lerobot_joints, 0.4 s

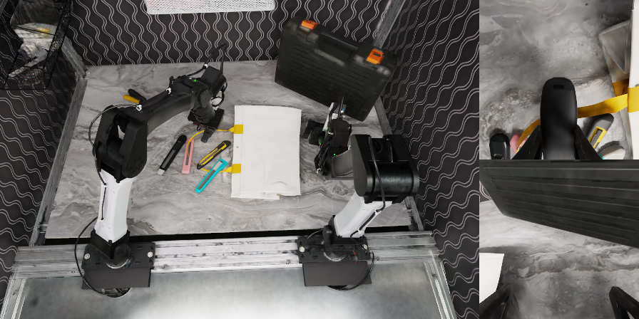R joints -2 96 23 48 5 12, 393 -329 66, 90 -10 -43, -18 -97 -16, 95. L joints -33 126 103 -53 -2 -10, 406 45 64, 22 -10 -97, -39 -92 0, 31. Camera -163 -41 885, 47 -1 -88, -3 -100 -1
{"right_j1.pos": -2.3, "right_j2.pos": 96.1, "right_j3.pos": 23.1, "right_j4.pos": 47.8, "right_j5.pos": 4.5, "right_j6.pos": 11.7, "right_grip.pos": 100, "left_j1.pos": -33.4, "left_j2.pos": 125.6, "left_j3.pos": 103.0, "left_j4.pos": -52.9, "left_j5.pos": -2.5, "left_j6.pos": -10.0, "left_grip.pos": 32}

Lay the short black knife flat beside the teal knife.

{"right_j1.pos": -2.3, "right_j2.pos": 96.1, "right_j3.pos": 23.1, "right_j4.pos": 47.8, "right_j5.pos": 4.5, "right_j6.pos": 11.7, "right_grip.pos": 100, "left_j1.pos": -33.5, "left_j2.pos": 126.1, "left_j3.pos": 103.4, "left_j4.pos": -53.5, "left_j5.pos": -2.5, "left_j6.pos": -10.2, "left_grip.pos": 20}
